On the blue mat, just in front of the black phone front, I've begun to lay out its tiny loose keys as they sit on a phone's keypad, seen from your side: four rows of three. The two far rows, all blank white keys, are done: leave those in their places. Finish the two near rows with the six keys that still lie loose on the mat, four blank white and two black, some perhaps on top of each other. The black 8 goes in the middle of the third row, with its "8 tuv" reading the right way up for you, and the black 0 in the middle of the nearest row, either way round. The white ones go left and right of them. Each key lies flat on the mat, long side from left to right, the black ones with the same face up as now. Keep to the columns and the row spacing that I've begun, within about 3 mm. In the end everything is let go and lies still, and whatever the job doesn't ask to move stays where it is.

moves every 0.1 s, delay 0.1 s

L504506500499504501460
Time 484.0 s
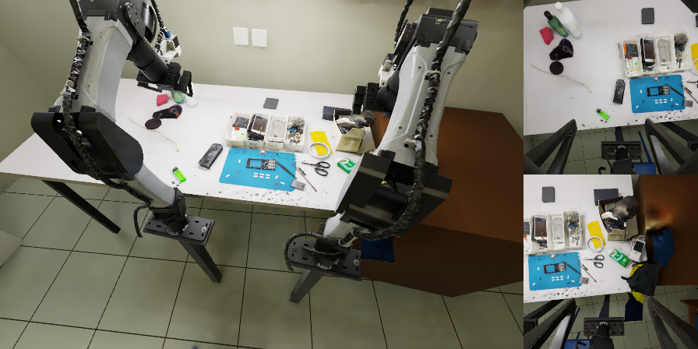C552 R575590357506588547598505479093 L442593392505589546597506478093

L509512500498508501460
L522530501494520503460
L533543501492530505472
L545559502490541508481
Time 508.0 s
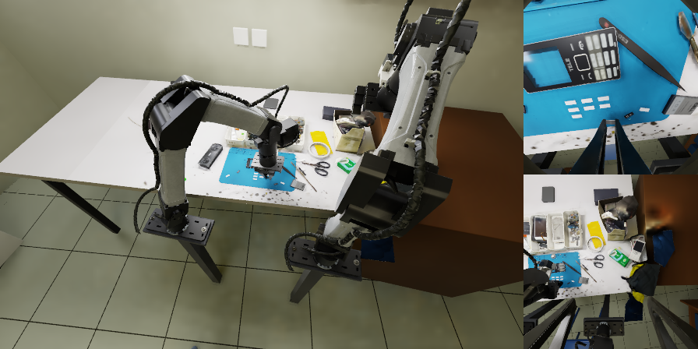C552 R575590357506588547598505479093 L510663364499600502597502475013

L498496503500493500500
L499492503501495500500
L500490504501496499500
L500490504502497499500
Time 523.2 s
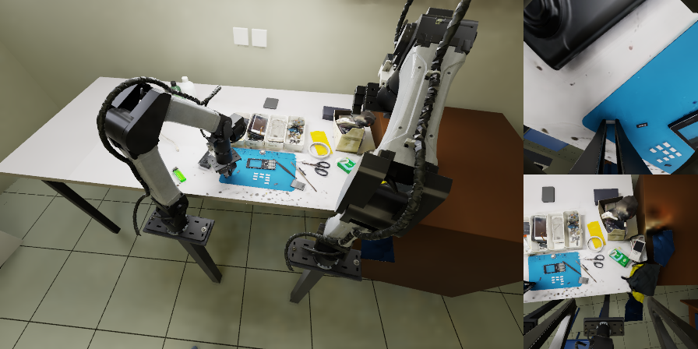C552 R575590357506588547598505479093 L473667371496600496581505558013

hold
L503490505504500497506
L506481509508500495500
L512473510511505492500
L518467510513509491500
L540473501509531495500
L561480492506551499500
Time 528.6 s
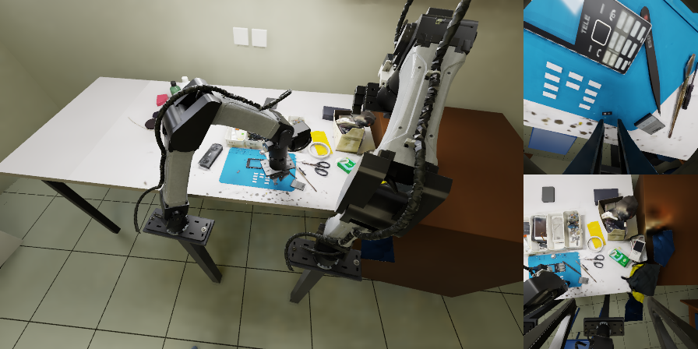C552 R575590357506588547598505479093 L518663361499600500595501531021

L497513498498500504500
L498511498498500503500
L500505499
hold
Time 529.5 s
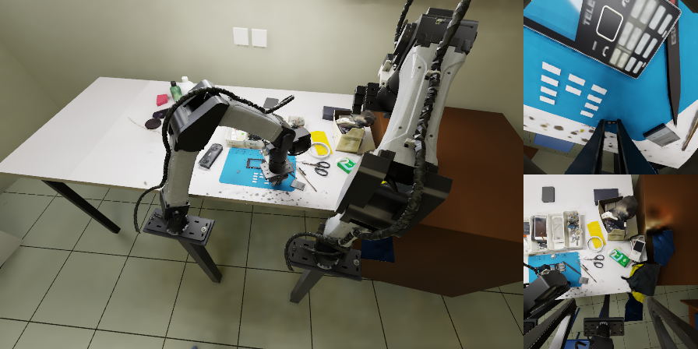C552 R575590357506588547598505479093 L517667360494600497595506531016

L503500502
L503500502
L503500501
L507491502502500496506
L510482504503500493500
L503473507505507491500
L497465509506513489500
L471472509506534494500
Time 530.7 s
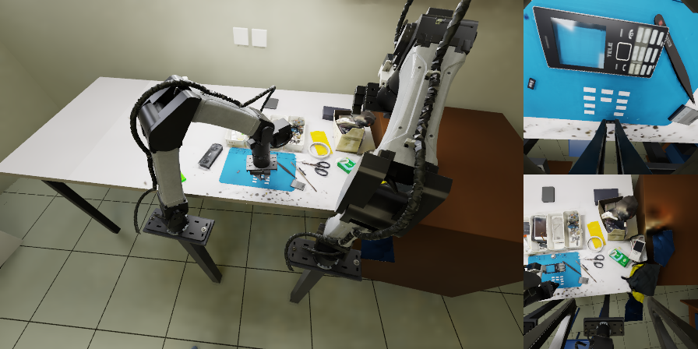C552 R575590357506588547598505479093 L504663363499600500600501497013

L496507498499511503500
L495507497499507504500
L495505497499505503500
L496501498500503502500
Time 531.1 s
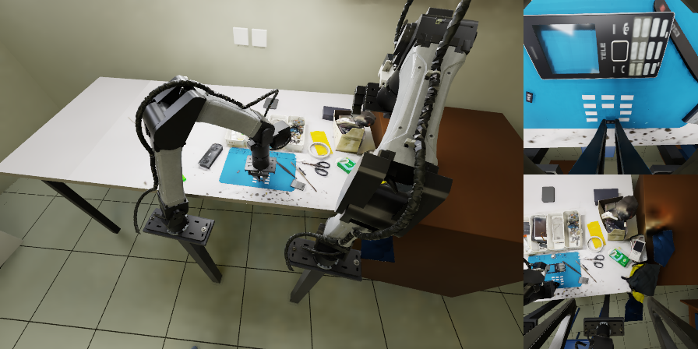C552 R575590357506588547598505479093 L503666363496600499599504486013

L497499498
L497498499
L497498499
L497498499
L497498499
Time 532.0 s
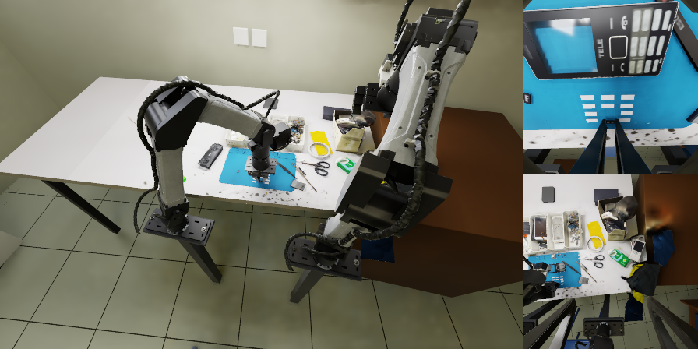C552 R575590357506588547598505479093 L503666363495600499599504484013

L498498501
L499498501
L500498501
L501498501
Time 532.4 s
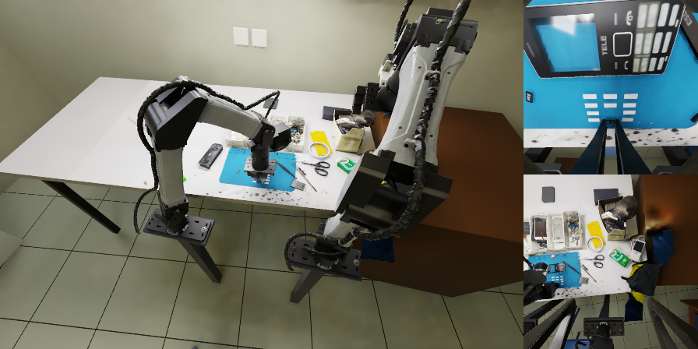C552 R575590357506588547598505479093 L502666363494600499599506484013

L501498501
L501498501
hold
hold
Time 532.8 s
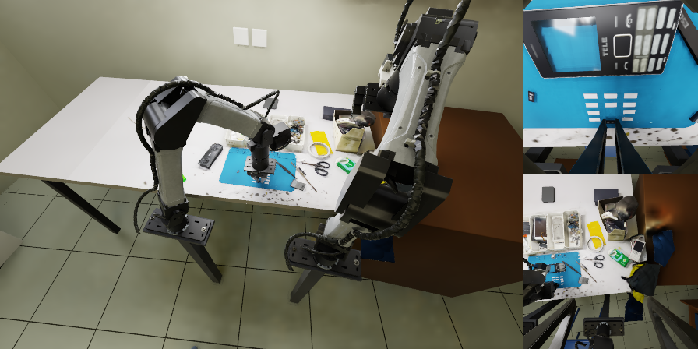C552 R575590357506588547598505479093 L502666363494600499599505484013

hold
hold
L501500500500500500514
L501500500500500500506
L504491502502500497500
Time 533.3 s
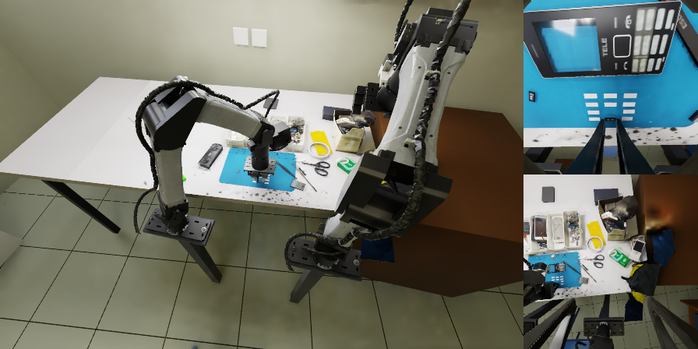C552 R575590357506588547598505479093 L502666363495600499599505484020

L507482505504500494500
L508474506506502491500
L506470506507503491500
L499479509506517494500
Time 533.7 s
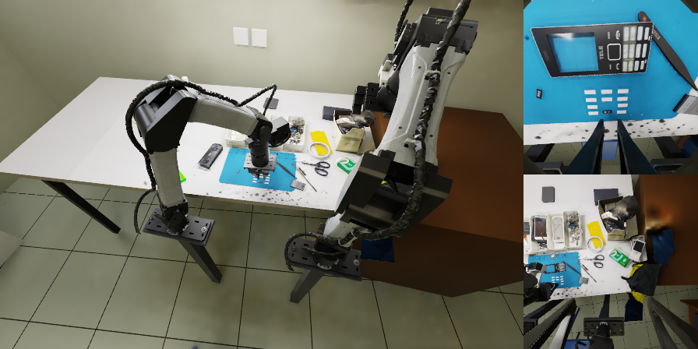C552 R575590357506588547598505479093 L504660364501600504599500483020

L492490511506530499500
L483500515506550504500
L477504519508563506500
L474502521510574506500
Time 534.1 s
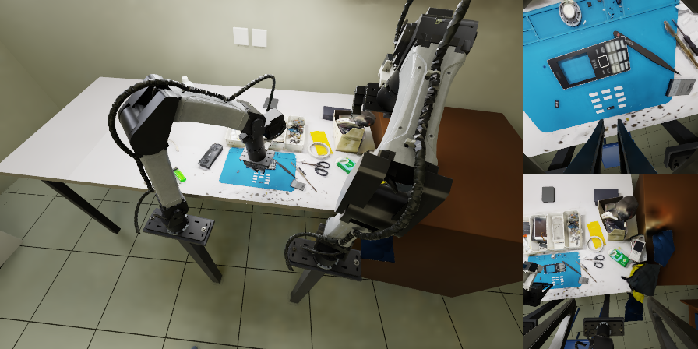C552 R575590357506588547598505479093 L501656367505600509589499455020

L475500520511580506500
L477498520511583506500
L479499520511585507500
L479500519511584507500
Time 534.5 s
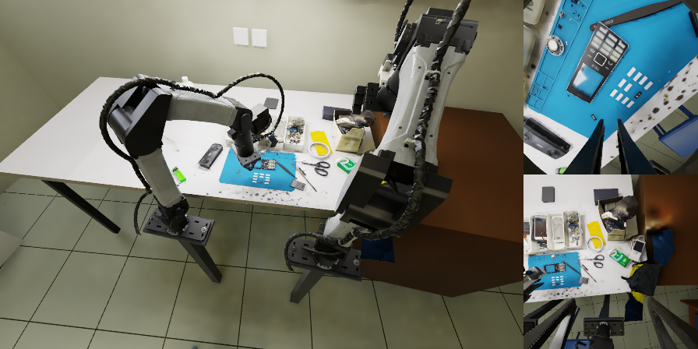C552 R575590357506588547598505479093 L491656373505599513538510408020

L479501517510583507500
L483508512506570507500
L487515507501557507500
L494520502497537505500
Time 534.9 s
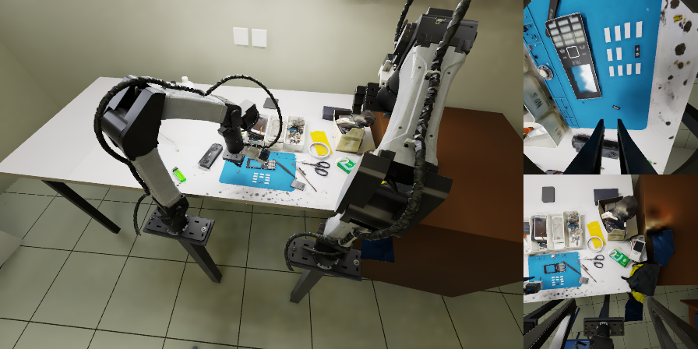C552 R575590357506588547598505479093 L483657379506599516467517407020

L496524499494522505500
L499520498495511503500
L501514499496506501500
L502508500497503499500
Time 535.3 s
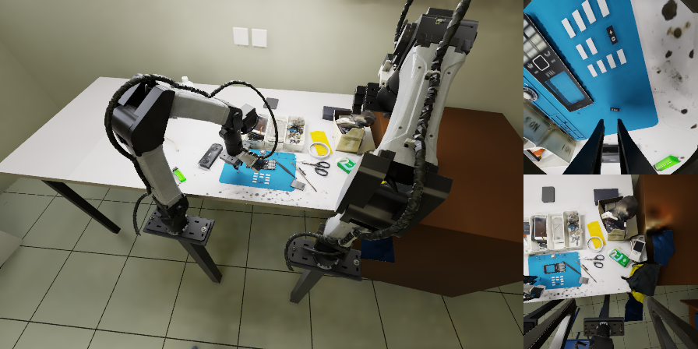C552 R575590357506588547598505479093 L481661379504599512445512417020

L502507500498501499500
L502507500
L502507500
L502506499
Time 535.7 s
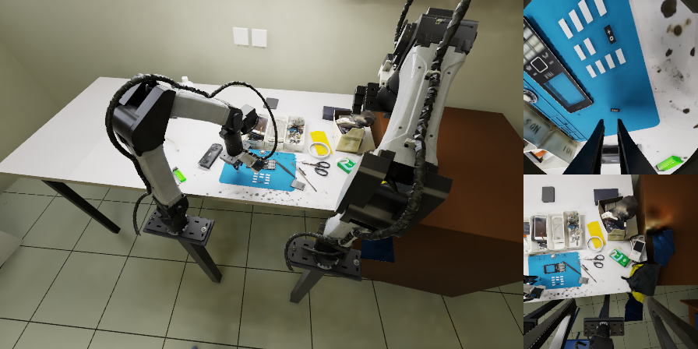C552 R575590357506588547598505479093 L482662379504599512443512418020

L502504499
L502501499
L501500498
L501500499
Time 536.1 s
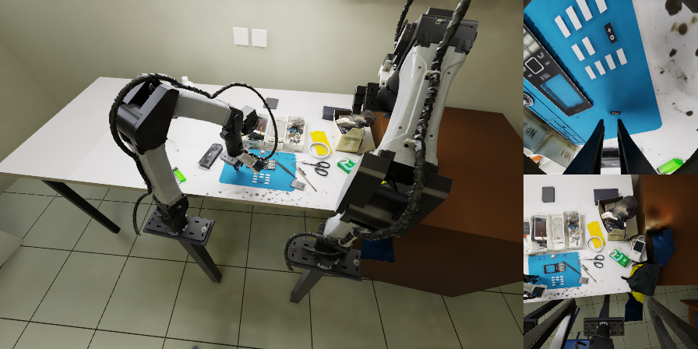C552 R575590357506588547598505479093 L482663379504599511444511418020

hold
hold
hold
hold
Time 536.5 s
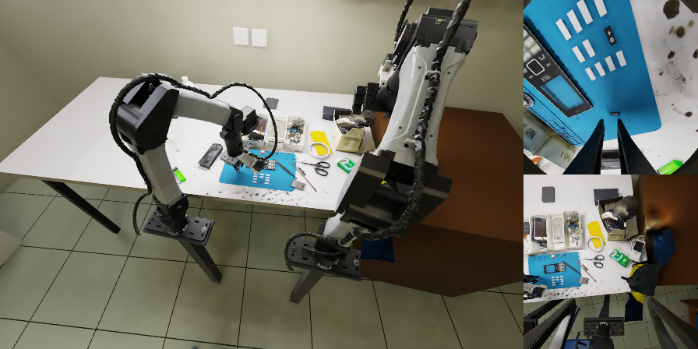C552 R575590357506588547598505479093 L482663379505599510444511418020

L499505498498500501506
L497511497496500503506
L497513496495501503500
L497511496496500503500
L499505498
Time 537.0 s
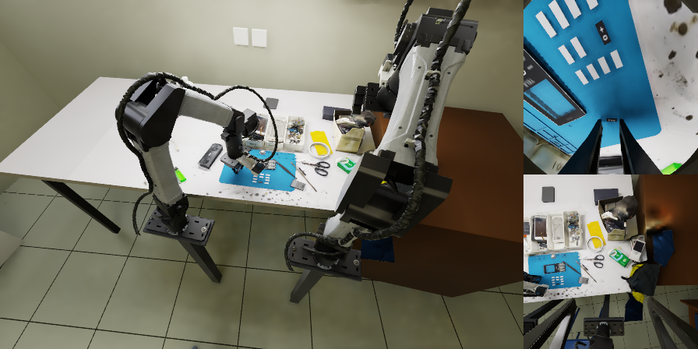C552 R575590357506588547598505479093 L481666378502600506443506418025

hold
hold
hold
L500500499500500501484
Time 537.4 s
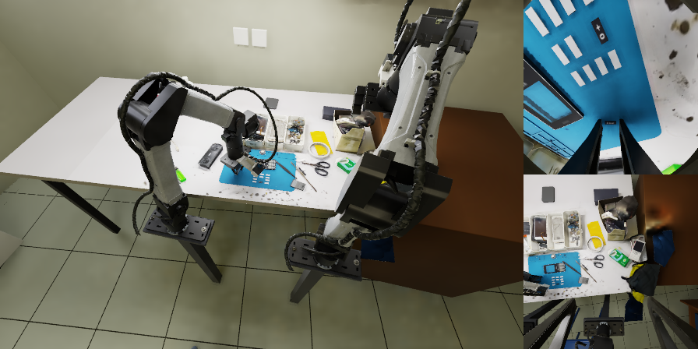C552 R575590357506588547598505479093 L481667378502600505443505418025

L500500499500500501484
L500500500500500501491
hold
hold
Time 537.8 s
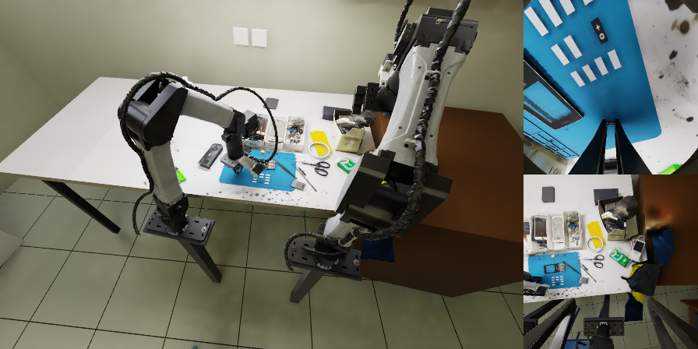C552 R575590357506588547598505479093 L481667378502600505443505418013

hold
L502491504503500498506
L505482508506500495500
L507473509509498493500
L509465509511497491500
L514466507509483490500
L516472503506470491500
L523482498500451491500
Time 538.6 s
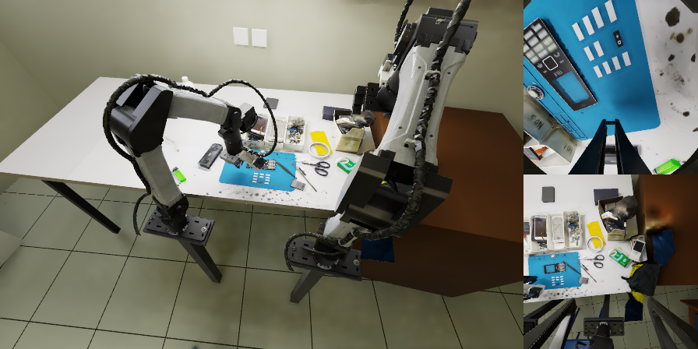C552 R575590357506588547598505479093 L483660379508599513450515414013

L528487496497436491500
L530488495495425490500
L530492495493419490500
L529495492492416491500
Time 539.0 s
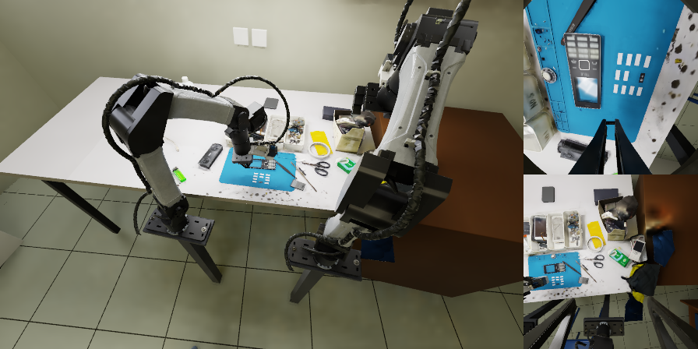C552 R575590357506588547598505479093 L490657376507599514504513401013

L529495491492415492500
L530495490492416492500
L529496490493417493500
L522504491493430497500
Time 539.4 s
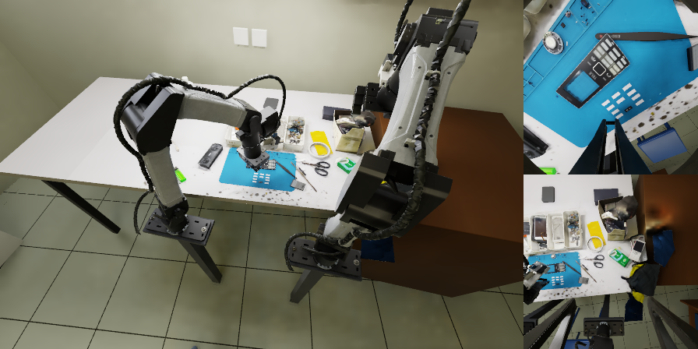C552 R575590357506588547598505479093 L499658370503600509572504431013

L515511493494443500500
L506514496495462503500
L501514499497477504500
L501508501499488503500
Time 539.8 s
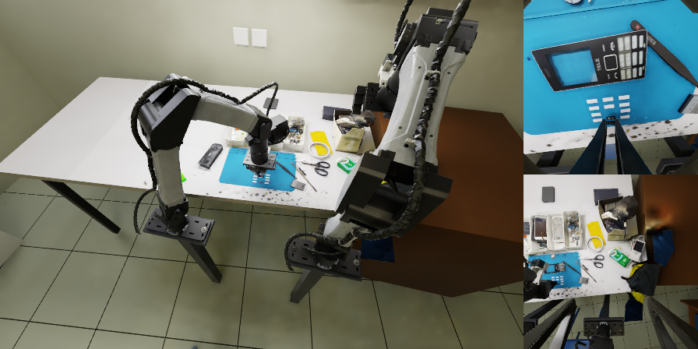C552 R575590357506588547598505479093 L503663366498600501597502476013

L502505502500494502500
L503501503501497501500
L503500503
L504498503
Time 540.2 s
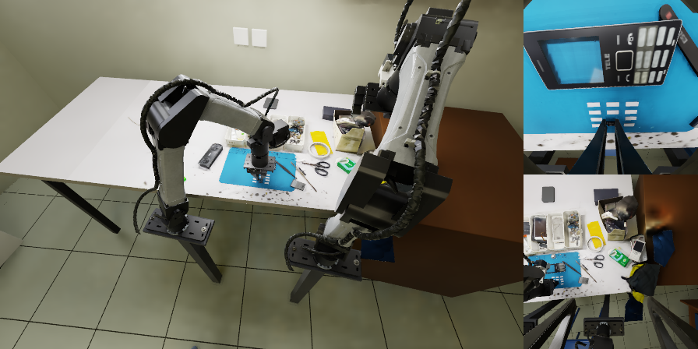C552 R575590357506588547598505479093 L502666366494600498598505483013

L504497504
L504497504
L504497504
L504497504
L504497504
L504497504
L503497504
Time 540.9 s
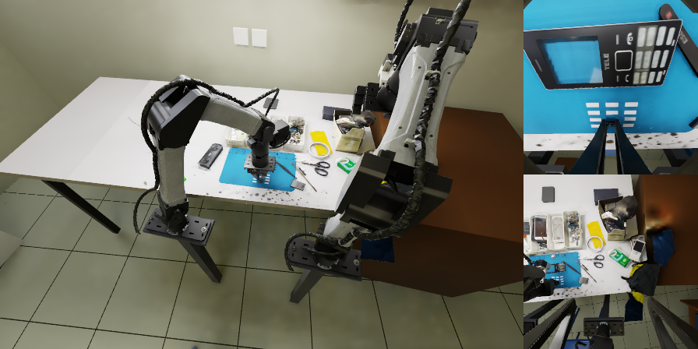C552 R575590357506588547598505479093 L502666366494600498598505483013

L501498503
L500499502
L499500502
hold
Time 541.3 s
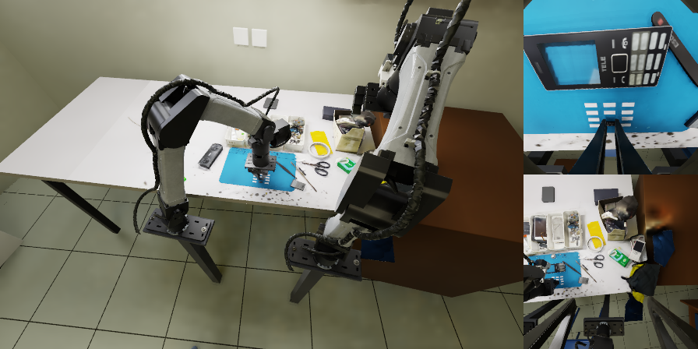C552 R575590357506588547598505479093 L503666366495600499598505483013

hold
hold
hold
hold
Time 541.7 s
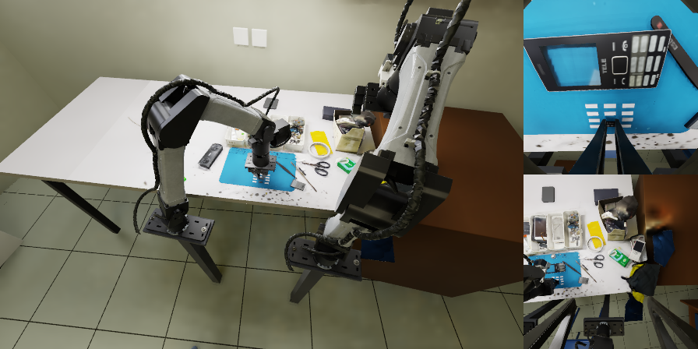C552 R575590357506588547598505479093 L503666366495600500598505483013

hold
L499499500499500500514
L500499500500500500506
L503490502501500497500
L506482504503500494500
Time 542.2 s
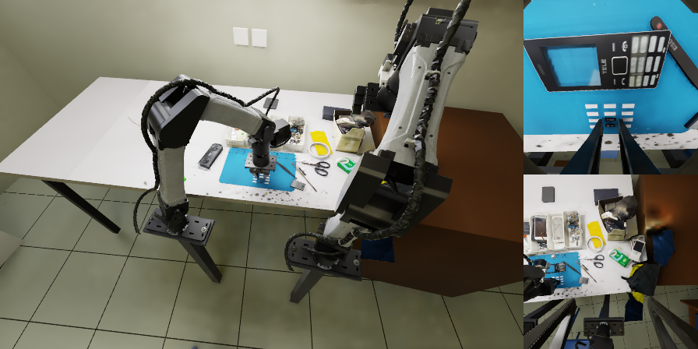C552 R575590357506588547598505479093 L503666366495600500598505483021

L507472502505500493500
L508463499506500491500
L505460491504500493500
L503461484502500496500
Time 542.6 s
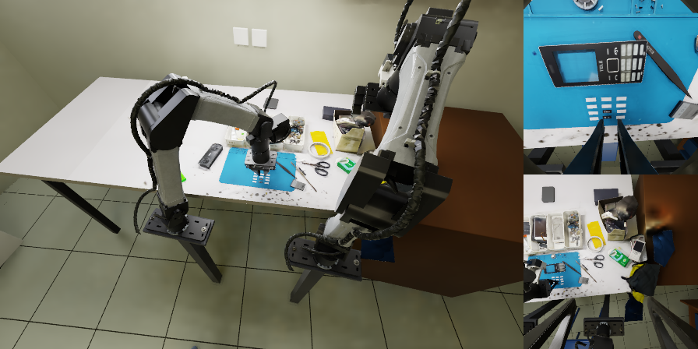C552 R575590357506588547598505479093 L505659367501600504599500483020

L500470483
L497478485499499501500
L495487491
L496491495
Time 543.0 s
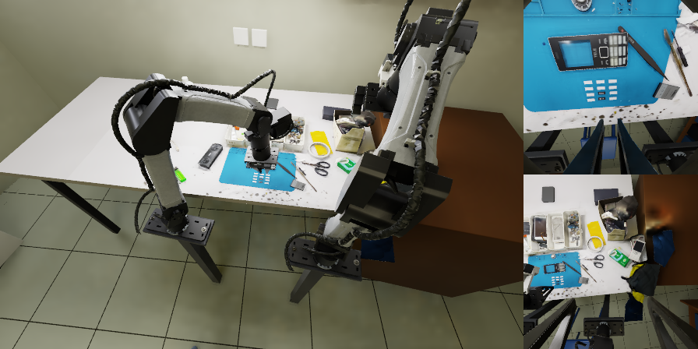C552 R575590357506588547598505479093 L506652362503600505598498482020

L498492498
L500492499
L501493500
L501495501
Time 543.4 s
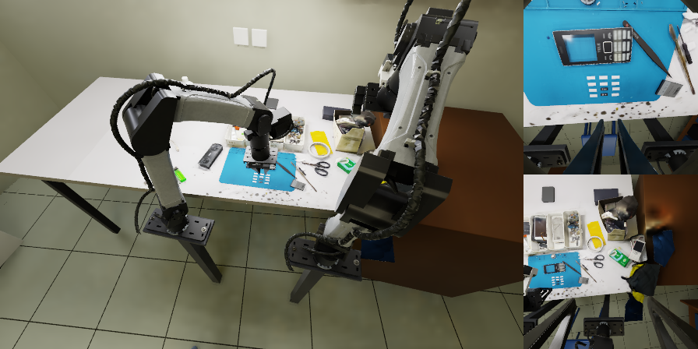C552 R575590357506588547598505479093 L505651361501600504599499483020

L500498501
hold
hold
hold
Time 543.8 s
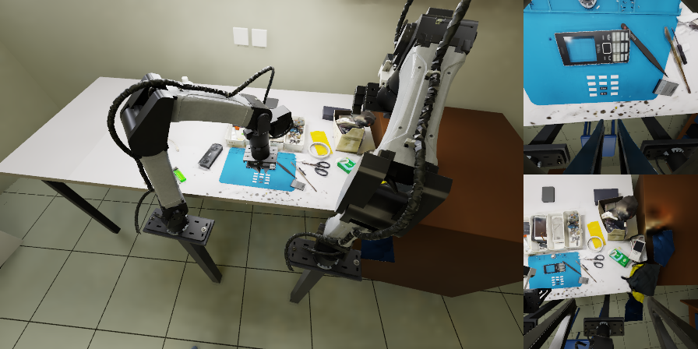C552 R575590357506588547598505479093 L505650361502600504599499483020

hold
hold
hold
hold
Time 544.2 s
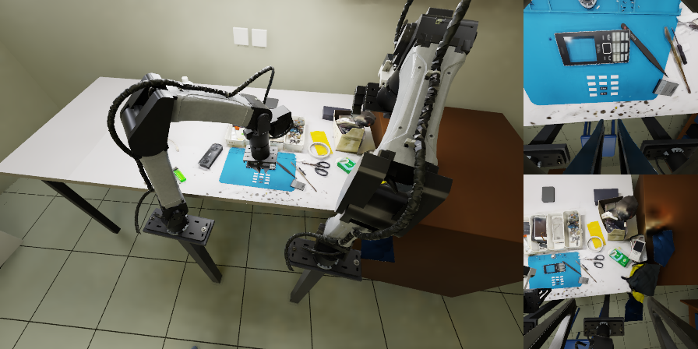C552 R575590357506588547598505479093 L505650361502600504599499483020

hold
hold
hold
hold
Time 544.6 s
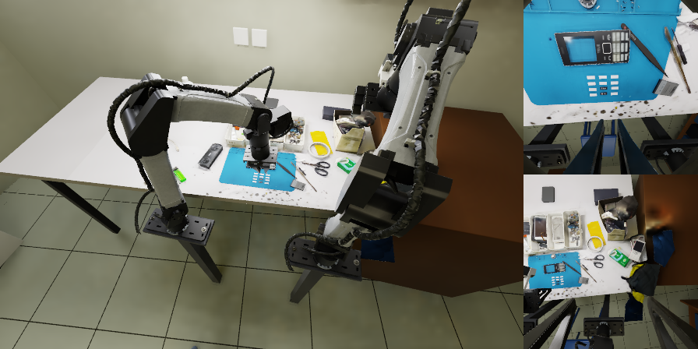C552 R575590357506588547598505479093 L505650361502600504599499483020

hold
hold
hold
hold
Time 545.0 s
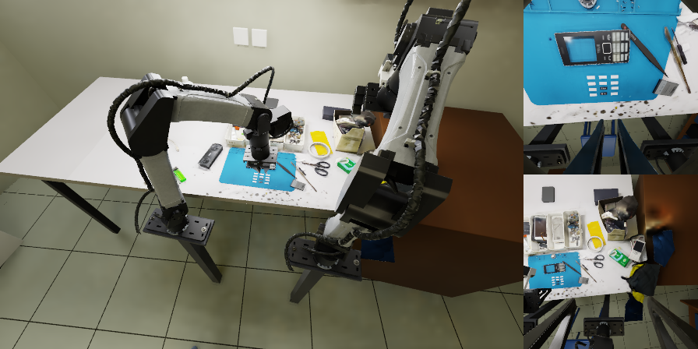C552 R575590357506588547598505479093 L505650361502600504599499483020

done
